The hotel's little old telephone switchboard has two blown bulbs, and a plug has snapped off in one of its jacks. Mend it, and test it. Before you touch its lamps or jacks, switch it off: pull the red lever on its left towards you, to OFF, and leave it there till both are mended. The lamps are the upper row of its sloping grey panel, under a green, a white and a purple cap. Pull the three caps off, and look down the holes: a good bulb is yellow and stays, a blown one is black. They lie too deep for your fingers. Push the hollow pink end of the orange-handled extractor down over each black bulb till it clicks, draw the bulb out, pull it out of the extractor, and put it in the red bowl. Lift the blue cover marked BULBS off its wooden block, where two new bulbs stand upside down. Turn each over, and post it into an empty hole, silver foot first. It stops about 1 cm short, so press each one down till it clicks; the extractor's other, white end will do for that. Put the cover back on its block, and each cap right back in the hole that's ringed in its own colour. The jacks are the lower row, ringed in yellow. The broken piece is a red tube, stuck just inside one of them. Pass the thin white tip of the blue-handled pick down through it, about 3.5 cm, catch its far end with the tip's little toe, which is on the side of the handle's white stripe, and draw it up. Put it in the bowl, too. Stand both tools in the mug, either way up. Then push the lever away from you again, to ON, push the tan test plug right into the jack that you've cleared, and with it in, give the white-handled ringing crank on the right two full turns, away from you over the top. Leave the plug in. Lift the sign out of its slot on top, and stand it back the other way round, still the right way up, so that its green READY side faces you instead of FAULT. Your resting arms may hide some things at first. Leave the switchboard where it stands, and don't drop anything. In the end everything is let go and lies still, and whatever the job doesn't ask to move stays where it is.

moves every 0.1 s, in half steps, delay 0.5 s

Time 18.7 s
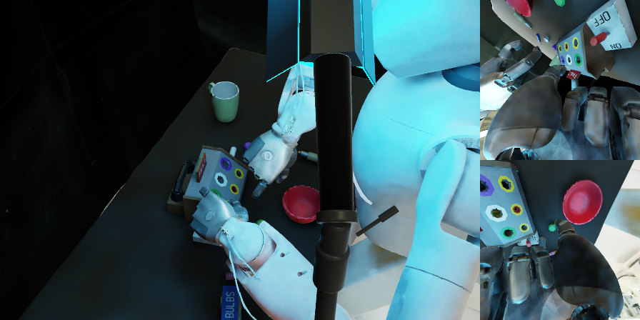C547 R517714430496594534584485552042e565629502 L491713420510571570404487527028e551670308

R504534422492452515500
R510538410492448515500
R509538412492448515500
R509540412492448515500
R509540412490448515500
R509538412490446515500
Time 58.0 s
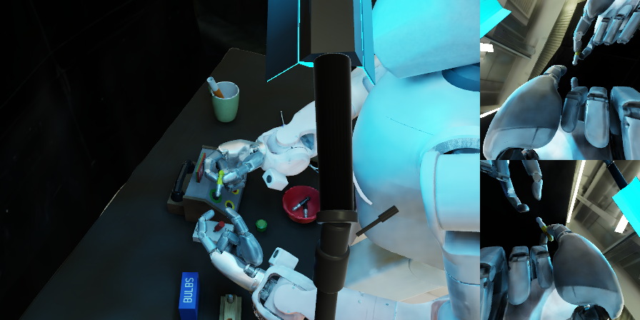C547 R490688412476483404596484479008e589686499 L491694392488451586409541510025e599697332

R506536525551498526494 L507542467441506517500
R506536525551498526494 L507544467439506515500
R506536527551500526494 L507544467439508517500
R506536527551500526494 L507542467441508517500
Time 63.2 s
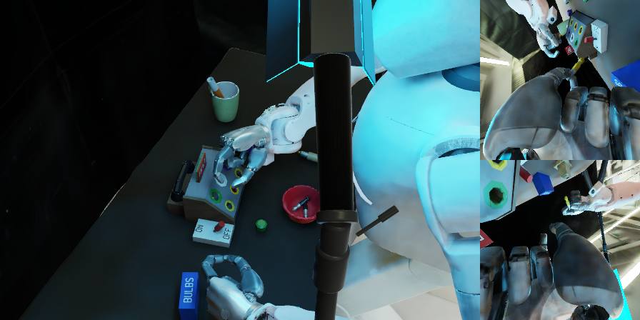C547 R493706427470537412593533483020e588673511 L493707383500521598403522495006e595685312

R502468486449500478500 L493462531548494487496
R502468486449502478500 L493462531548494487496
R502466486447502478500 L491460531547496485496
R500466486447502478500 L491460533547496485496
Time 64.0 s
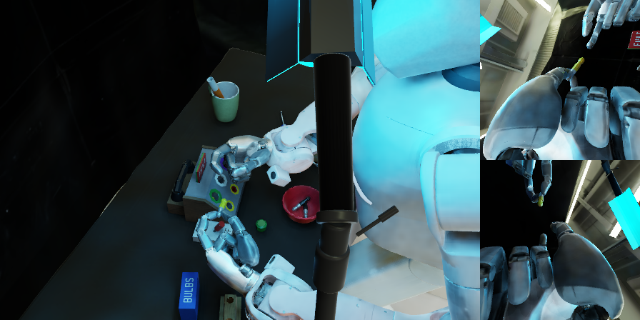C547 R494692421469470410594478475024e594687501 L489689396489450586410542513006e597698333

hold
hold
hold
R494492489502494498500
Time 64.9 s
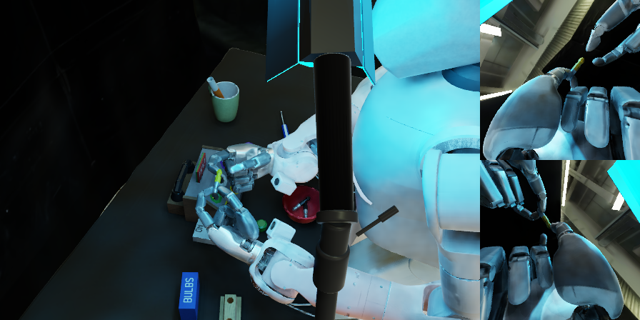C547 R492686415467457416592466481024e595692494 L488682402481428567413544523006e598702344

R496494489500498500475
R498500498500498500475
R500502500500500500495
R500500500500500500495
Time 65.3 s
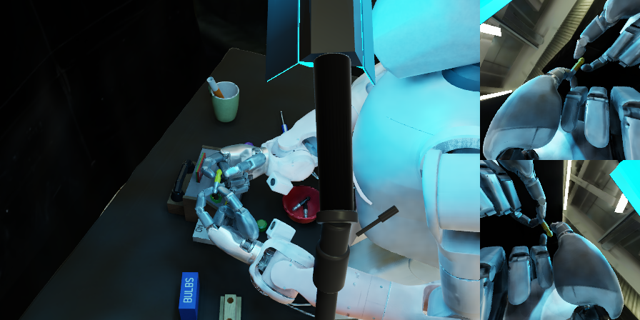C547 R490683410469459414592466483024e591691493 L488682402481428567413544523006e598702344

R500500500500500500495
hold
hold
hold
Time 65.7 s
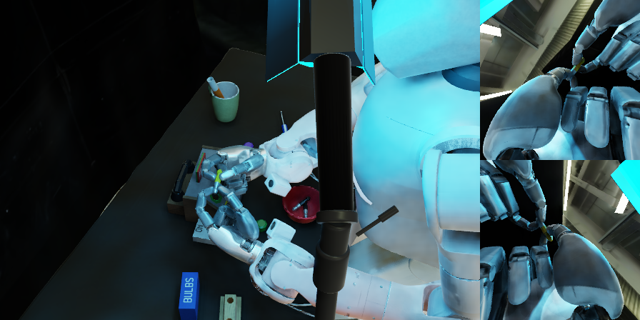C547 R489682409470459414593466483008e590691492 L488682402481429567413544523005e598702344

hold
hold
hold
L500500500502500500526
L500500500502500500526
L500498500500500500516
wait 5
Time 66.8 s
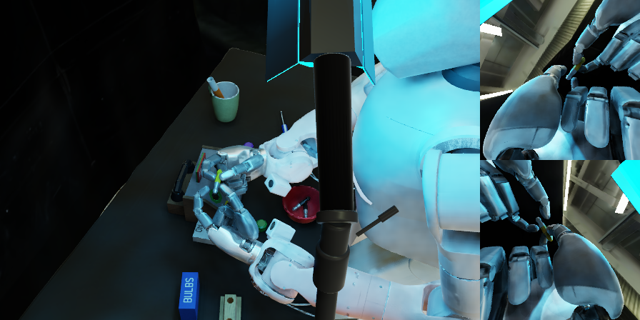C547 R489682409470459414593466483008e590691492 L488682402481428567413544523026e598702344

hold
L505520483
L510540463
R507516523525500510495 L500542462477504507505
R513534547547498521495 L489540466453508515505
R511538558553500524495 L485536467447508518506
R514538557553500526495 L482534469445508518500
R513538559553500526495 L482536469445508518506
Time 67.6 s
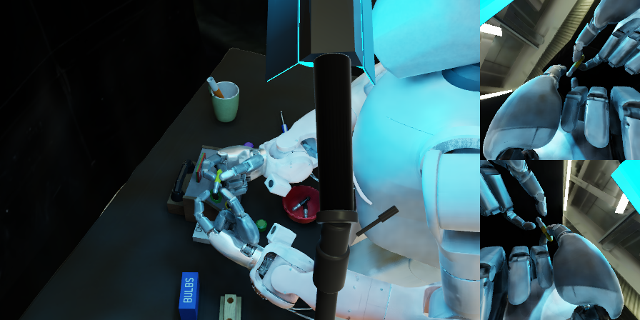C547 R489682409470459414593466483008e590690494 L489687398481428567413544523026e598701340

R511536558553500524495 L482536469445508518500
R512534556553500524495 L482534469445508518506
R512536556553500526495 L482534469445508518500
R512536556551498526495 L480534469445508516506
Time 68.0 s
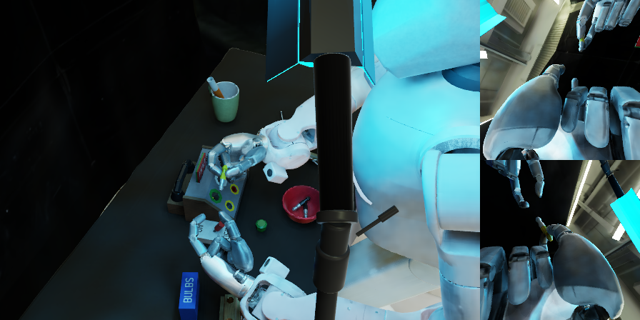C547 R492690420476490404597492476008e592683504 L486695391493458591409539511033e592697329

R514536557551498524495 L480534469445508516500
R514536557553500524495 L480534469445508518506
R512536556553500526495 L480534469445508518500
R512534556551500526495 L482534469445508518506
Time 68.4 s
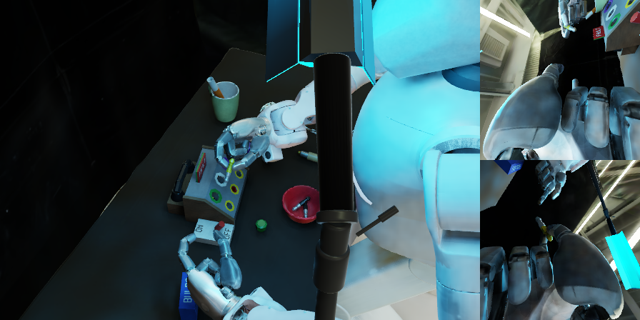C547 R495699432475525407596521480008e594674514 L483703385502500600404529502039e585691318

R514534557551500524495 L482534469445508518500
R510534554553500526495 L482534469445508518506
R508534552551500526495 L482534469445508518500
R495532534528500514495 L487540480464506513500
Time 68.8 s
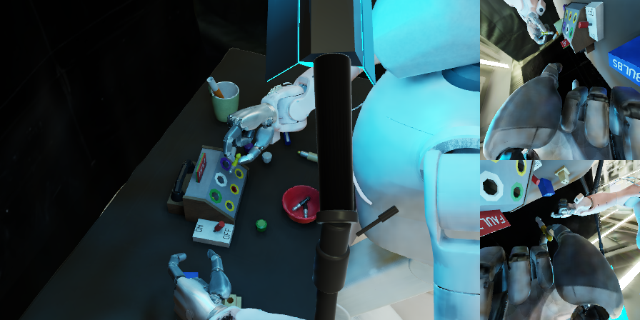C547 R499707444468555423589545495008e597666520 L479711379506543590401516498046e578683309

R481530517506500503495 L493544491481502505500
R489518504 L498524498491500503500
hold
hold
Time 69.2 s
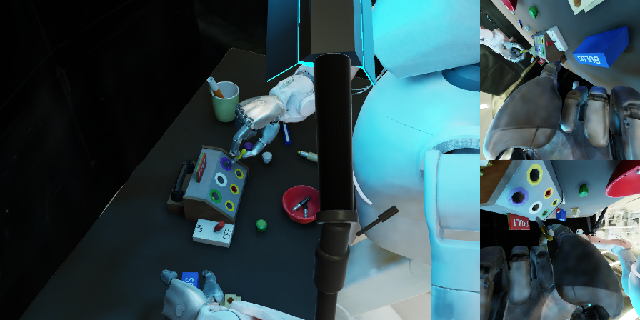C547 R501715456455574449579559517007e600662524 L475720373502577563400502500053e573676304

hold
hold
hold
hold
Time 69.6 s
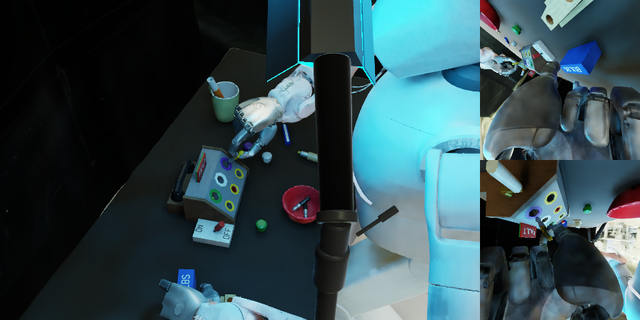C547 R499719458454575451578560519007e599662523 L474725371500582557400499501053e571675304

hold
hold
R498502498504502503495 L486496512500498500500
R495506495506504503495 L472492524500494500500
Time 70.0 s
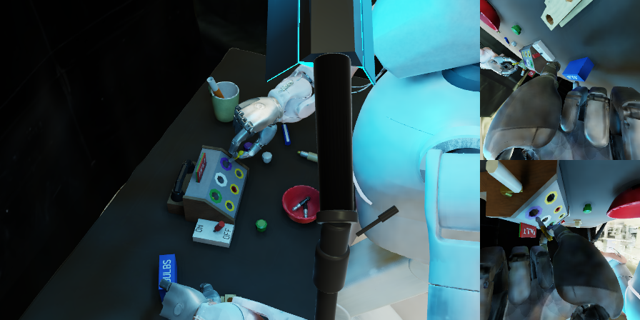C547 R499719458454574451578560519007e599662523 L474725372500582557400499501053e571675304

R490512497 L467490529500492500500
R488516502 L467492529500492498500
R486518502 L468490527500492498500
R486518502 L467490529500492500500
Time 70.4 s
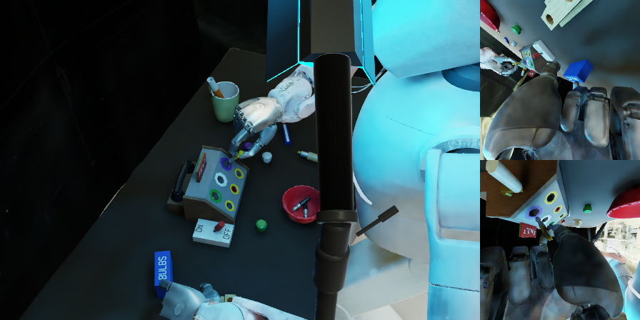C547 R499719458453575453578560519007e599662523 L473725373500582557400499501053e570676305

R486518502 L467492529500492500500
R484518502 L467490529502492500500
R492510501500500500517 L479510519
R498502500500500500517 L491530509
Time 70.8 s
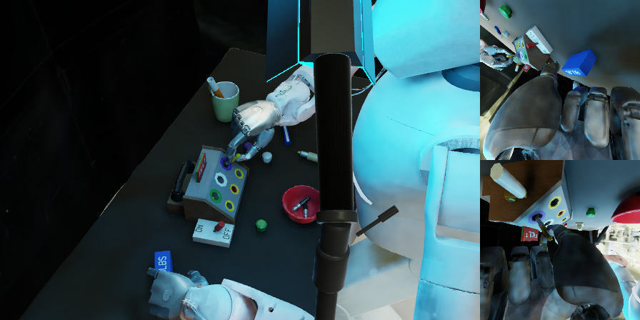C547 R496722458453575454577560519007e597664521 L466723379497582557400500494053e565680310

R500500500500500500511 L495520503
L500504502
hold
hold
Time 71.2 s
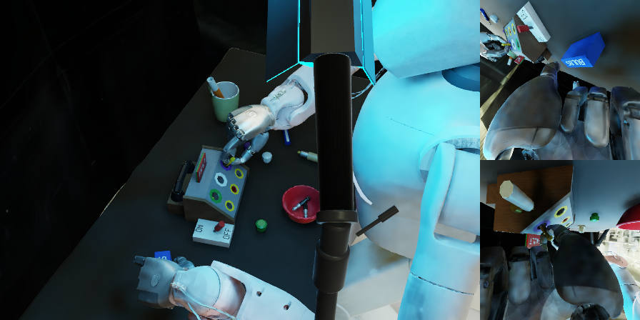C547 R493726458453575454578560519009e594666519 L460723384493582557401499489053e561683315

R510486498
R521472495
R523470497
R525470498
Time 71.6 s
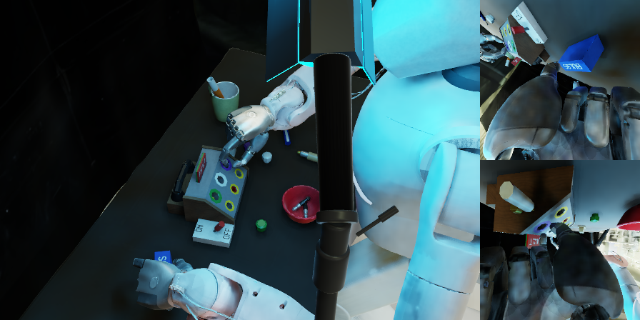C547 R493726458453575454578560519020e595666520 L459725385494582557401500489053e560684316

R514484500
R501498504
hold
hold
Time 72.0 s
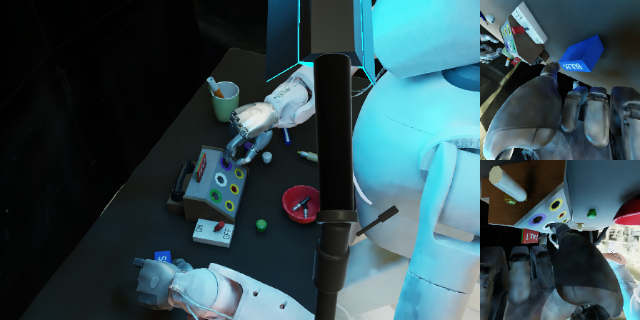C547 R497721457453575454578560519020e597664522 L459725385494582557401500489053e560684316

hold
R514504516509504495500 L500524500498498500500
R527508534518508489500 L500548500
R532508541518510487500 L500544502
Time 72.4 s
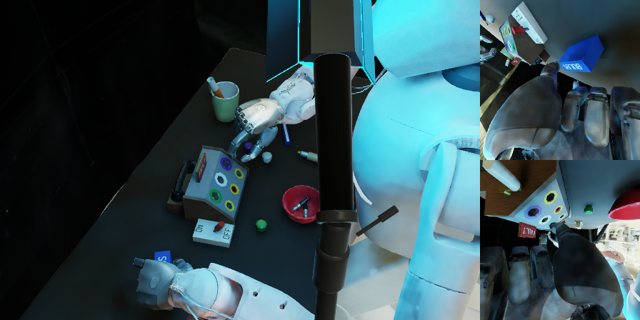C547 R499719457453575454578560519020e601661524 L459725385494582557401500489053e560685317

R532508541518510489500 L500532502
R530508541520508489506 L500516502502500500465
R530508539518508487506 L500502500502500500465
R530508539518510487505 L500498500500500500489
R530508539520510489500 L500500500500500500492
R532508539518508489500 L500488500500500500492
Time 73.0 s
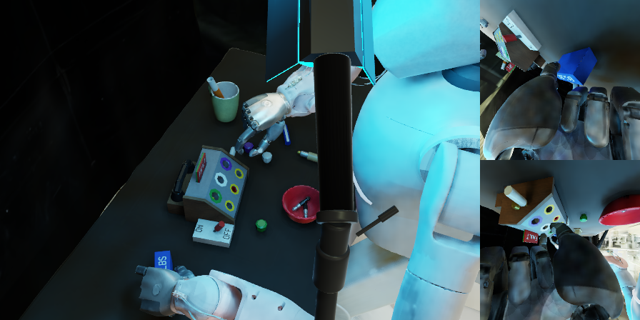C547 R506721465457584468584550521020e606657527 L459734385493582556401500488053e560686318

R532510539518508487500 L500476500500500500492
R530510541518510487505 L498466498
R530508539518510489505 L500460498
R530508539520508489505 L536470477500504500490
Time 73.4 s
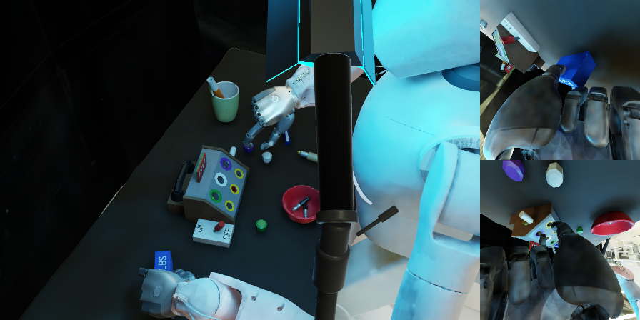C547 R512723473464592483590539522027e612653530 L459735385493582557401500488031e560686318

R530508539518508487500 L571482456500508500490
R532508539518510487500 L580488450498510500490
R532508539520510489500 L580488450498510500490
R530508539518508489500 L580488450500510498490
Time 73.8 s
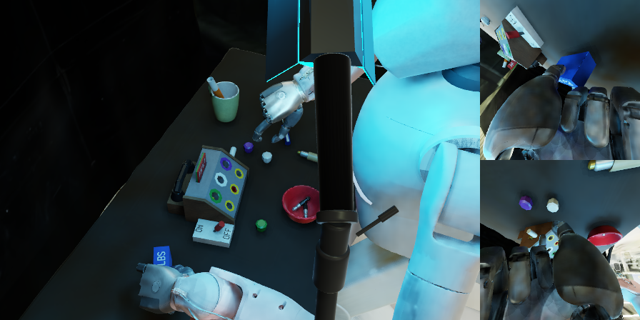C547 R520725482473596499594526520031e617649531 L459728385493582557401499488031e562684315

R530508539518508487500 L582488450500510498490
R530508539520508487506 L580490450498510500490
R530508539518508489506 L580492451498510498490
R522520528511506492500e496492501 L553506470500506498490
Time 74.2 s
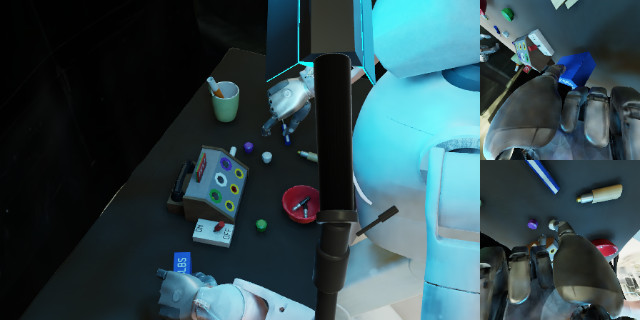C547 R527727491484598514598514516034e621647532 L476723375496582557400499495031e573676305

R512532516509504495500e484498500 L524522486
R503518507 L507512495
R502504500
hold
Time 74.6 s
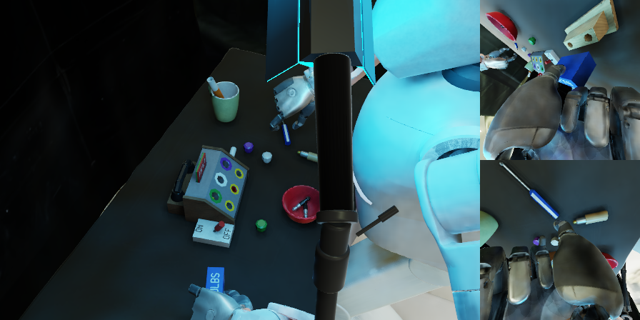C547 R534729499495596529599502511038e623646532 L493720364501582557400499503031e586667298

hold
R498526502 L500502500500498500490
R493550503 L502504500498494502490
R496546499 L502514500
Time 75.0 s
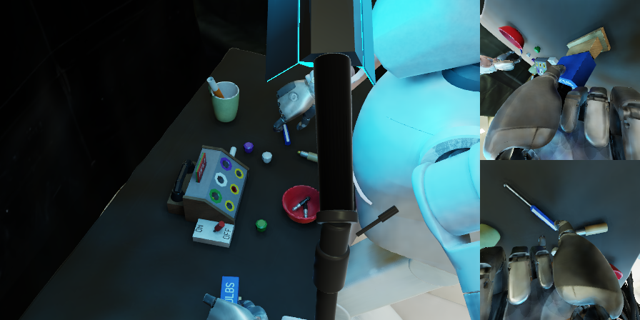C547 R535733501497595532600500510039e621646532 L496723362502582557400500503031e591666298

R500536498 L500524500
R499522496498500500482 L498530500
R497512491498500500482 L500534500
R499508492500500500483 L500528500
R499506496500500500490 L500520500
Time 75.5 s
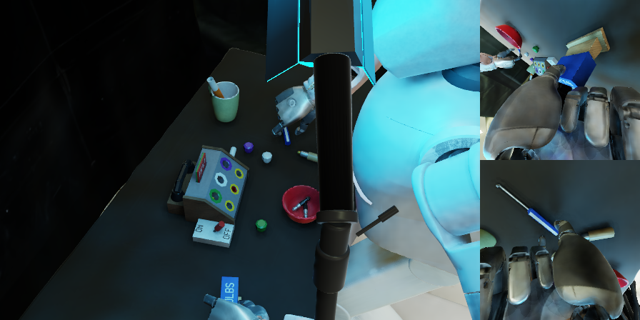C547 R535741502497595532600500509039e619648532 L496725362500583556400499501031e592666298

R500504498500500500492 L500510500500500500526
R502502498500500500495 L500502500500500500526
R502502500500500500495 L500500500500500500515
R502502500500500500495
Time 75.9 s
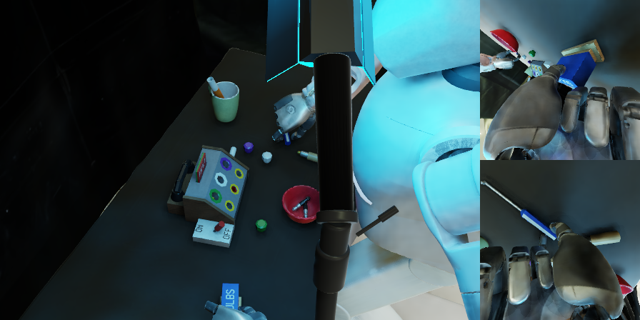C547 R534744501497595532600500510015e616650531 L496731362500583556400499501031e590668299

hold
hold
hold
hold
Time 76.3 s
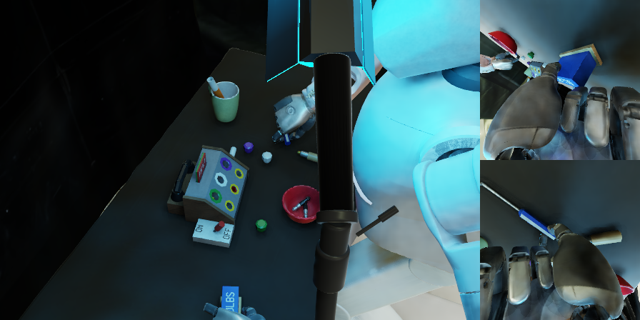C547 R534744500497595532600500509013e616650531 L496733362500583556400499501051e590668299

hold
R502486498 L500480500
R502470498 L500460500
R500464502 L500456500
R500464502e507478505 L500456500
R500480500e502484502 L500476500
R498494502 L502496500
hold
